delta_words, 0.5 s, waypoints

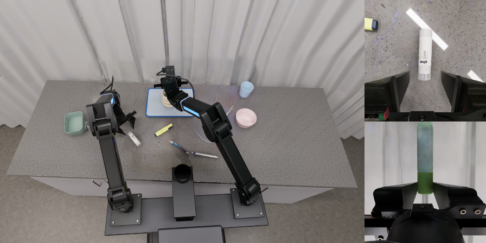R -64 883 761, -12 35 93, -99 0 -13, 27. L -289 1054 527, 24 94 -25, -73 1 -68, 49. Camera 1116, 0 87 49, 100 0 0

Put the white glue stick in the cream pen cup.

R left 4 down 49 away 2 close 27 L down 7 away 1 tipaway 0 open 1
